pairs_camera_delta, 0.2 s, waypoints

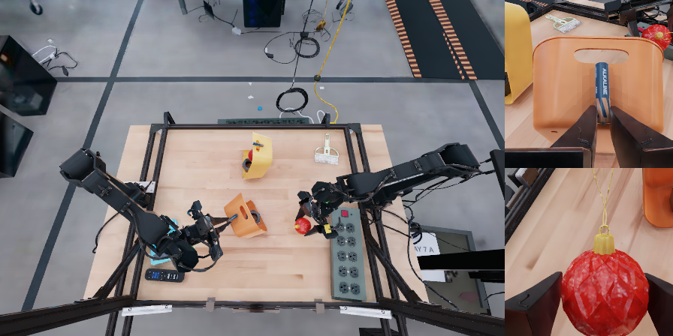R 175 203 795, -55 70 46, -39 -70 60, 57. L -82 173 733, 79 -20 57, 47 80 -37, 9. Camera 924, -1 -41 -91

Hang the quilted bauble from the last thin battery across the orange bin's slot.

R: position x=-18 y=-24 z=+5 rotation rx=-2.9 ry=-10.3 rz=+1.8 grip=-41 | L: position x=+0 y=+0 z=+0 rotation rx=+0.0 ry=+0.0 rz=-0.1 grip=-9
